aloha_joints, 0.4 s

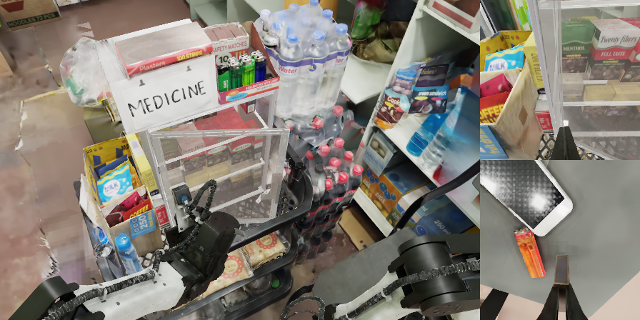R joints -103 106 38 -21 0 -46, -51 -465 -78, 0 -1 -100, -83 -55 0, 8. L joints -58 94 49 11 -62 -31, 325 -15 158, 95 13 -27, 13 -99 -2, 0. Camera -127 -4 855, 60 -20 -77, -30 -95 1
[-1.021, 1.642, 0.847, 0.187, -1.081, -0.537, 0.00, -1.792, 1.849, 0.656, -0.375, 0.001, -0.799, 0.08]

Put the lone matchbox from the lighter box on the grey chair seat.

[-1.021, 1.642, 0.847, 0.187, -1.081, -0.537, 0.00, -1.799, 1.907, 0.636, -0.318, 0.009, -0.789, 0.04]
